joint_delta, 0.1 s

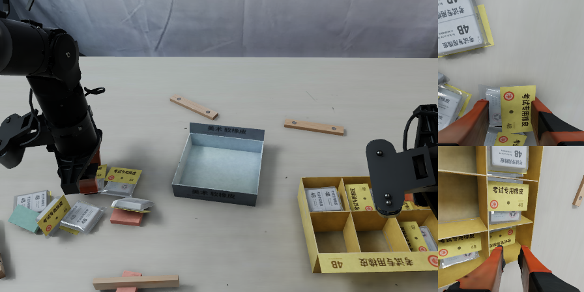R joints 10 87 -39 -9 23 -76, 312 -256 80, 43 -1 -90, 90 4 43, 18. L joints -6 122 -80 -3 53 -108, 384 205 12, 1 -1 -100, 99 13 1, 41. Camera -11 -12 476, 71 2 -71, 2 -100 -1

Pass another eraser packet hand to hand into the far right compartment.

R502481491513526489499 L500500500500500500459
